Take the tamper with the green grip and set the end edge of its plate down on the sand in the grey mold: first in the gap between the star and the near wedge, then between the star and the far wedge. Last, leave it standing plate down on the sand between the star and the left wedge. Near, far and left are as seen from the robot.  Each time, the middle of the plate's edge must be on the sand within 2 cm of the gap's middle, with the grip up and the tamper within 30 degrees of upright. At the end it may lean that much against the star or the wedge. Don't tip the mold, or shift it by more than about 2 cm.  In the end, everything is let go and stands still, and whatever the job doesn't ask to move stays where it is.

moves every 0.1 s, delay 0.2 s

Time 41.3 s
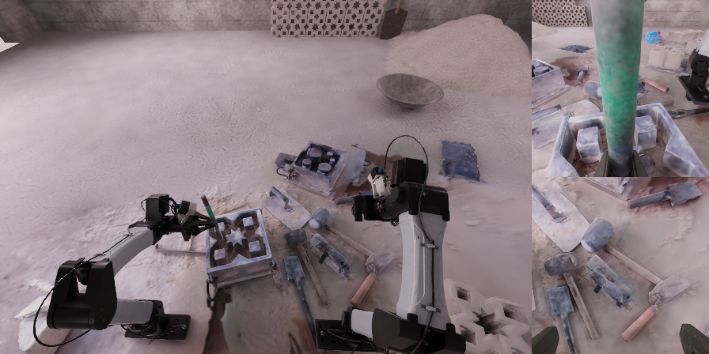C549 R573645341501588548600500498092 L450671345599508510510499400015

L503529494490500501490
L503530494492500501490
L503530493492500501490
L503530492490500501490
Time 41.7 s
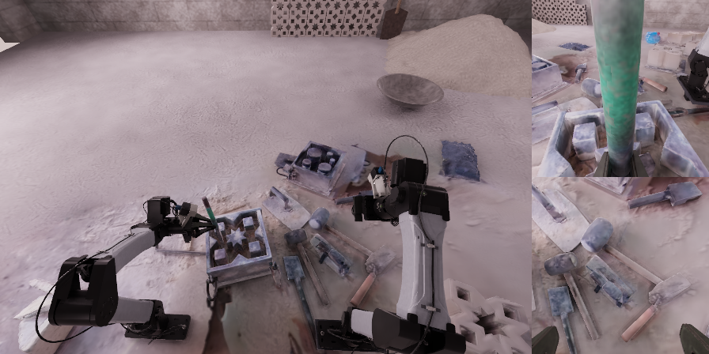C549 R573645341501588548600500498092 L450674345599508510510499400015

L504531492489500501490
L504530492490500501490
L504529492490500502490
L503530492489500502490
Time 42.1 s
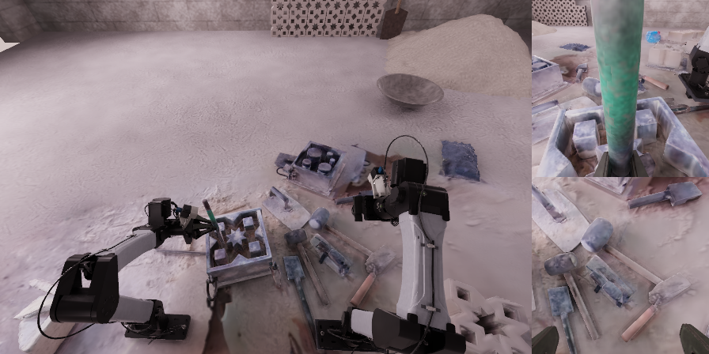C549 R573645341501588548600500498092 L450676345599508510510499400015

L503531492490500502490
L503531493492500502490
L503531492492500502490
L504531492493500502490
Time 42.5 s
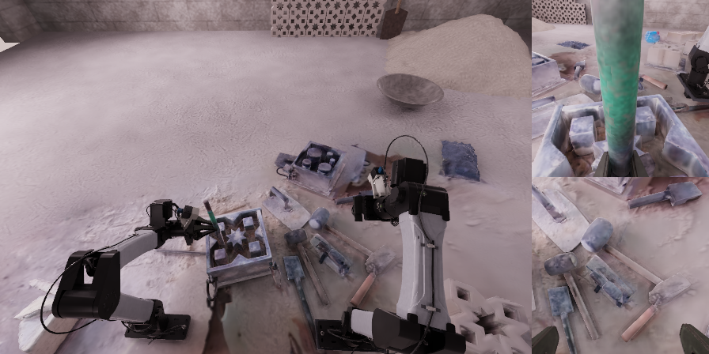C549 R573645341501588548600500498092 L450678345599508509509495401015

L504530491493500502490
L503530491492500502490
L503531490491500502490
L503530491492500502490
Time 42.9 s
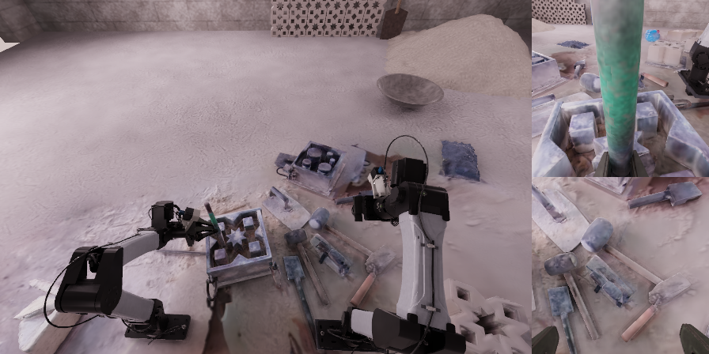C549 R573645341501588548600500498092 L450681345599508509509496400015

L503526492495500502490
L503521495498499502490
L503520494497499502490
L503521493494499502490
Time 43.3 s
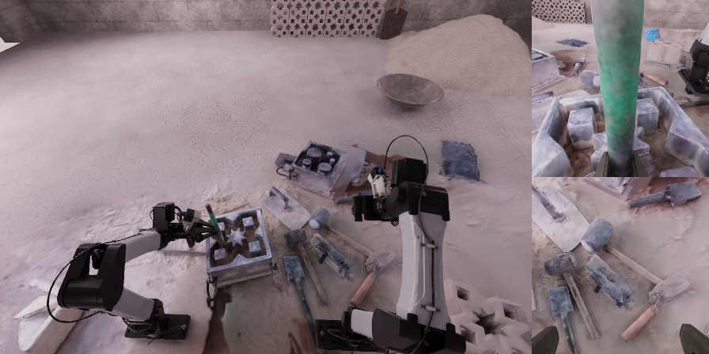C549 R573645341501588548600500498092 L450683345599507509509498400015

L502522494492499503490
L502522494492498503490
L502521495494498503490
L502520496495498503490
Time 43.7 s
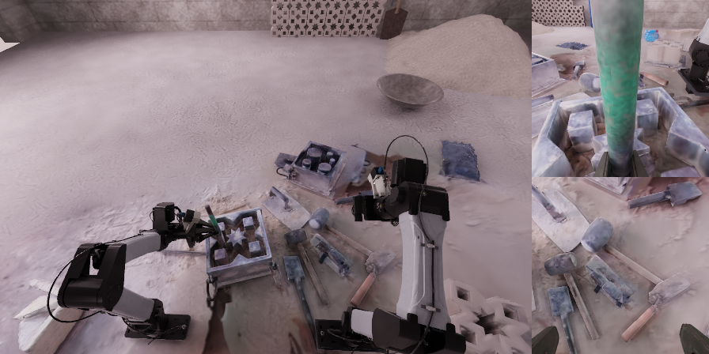C549 R573645341501588548600500498092 L451683345599507508508498400015

L502521495492498503490
L501516498494498503490
L500510501497498503490
L500506503500497502490
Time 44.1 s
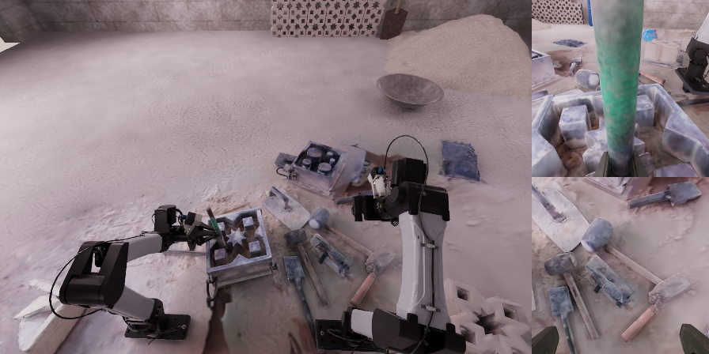C549 R573645341501588548600500498092 L451686343599508507507494400015

L500504503501498502490
L499504503498498502490
L499503502498499501490
L499502502
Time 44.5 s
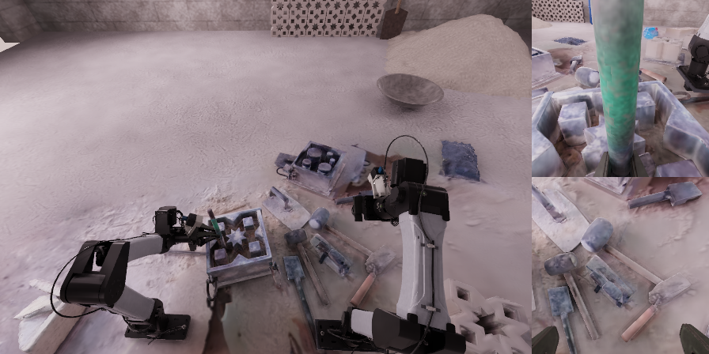C549 R573645341501588548600500498092 L451687343599509508508495400015

L499501502
L500501501
L500502501
L500504501
L500504501
